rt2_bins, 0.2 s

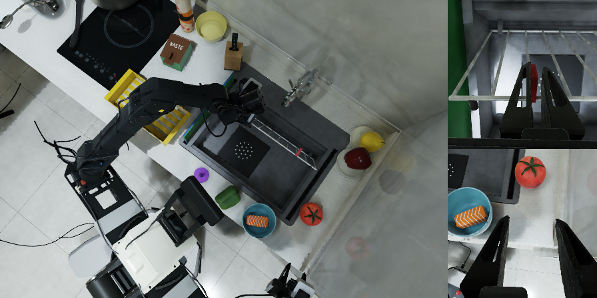R 266 -289 430, 74 27 -61, 34 -94 -1, 39. L 474 174 324, 45 10 -89, 24 -97 1, 8. Camera 218 -44 1320, 12 15 -98, 78 -62 0

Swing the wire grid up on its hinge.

0 128 128 128 128 128 128 146 158 136 131 132 110 128 255
